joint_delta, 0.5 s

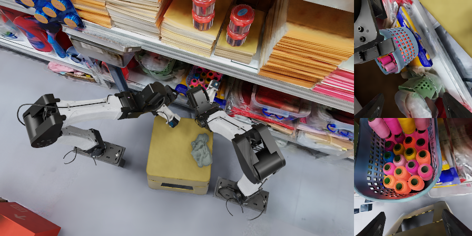R joints 46 102 53 -5 24 50, 336 -57 -210, 66 10 -74, -12 -96 -24, 79. L joints -46 77 41 -10 -11 90, 273 74 -151, 61 -35 -71, -50 53 -69, 80. Camera -91 -76 705, 32 11 -94, 29 -96 -1

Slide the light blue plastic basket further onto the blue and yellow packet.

R524610591547626365501 L447302411362468449500
